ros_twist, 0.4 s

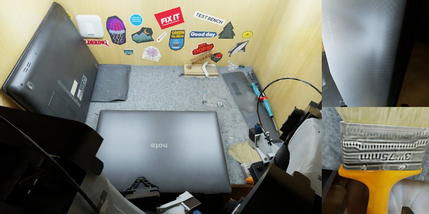R 106 -257 41, 4 -10 -99, 21 -97 11, 52. L 101 33 34, 82 12 -56, -55 -6 -83, 51. Camera -80 -2 550, 64 -1 -77, -1 -100 1

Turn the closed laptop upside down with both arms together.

right_twist: {linear: {x: 0.042, y: 0.023, z: 0.076}, angular: {x: 0.20, y: -0.03, z: -0.50}}
right_gripper: {position: 0.055}
left_twist: {linear: {x: 0.000, y: 0.000, z: 0.000}, angular: {x: 0.00, y: 0.00, z: 0.00}}
left_gripper: {position: 0.052}
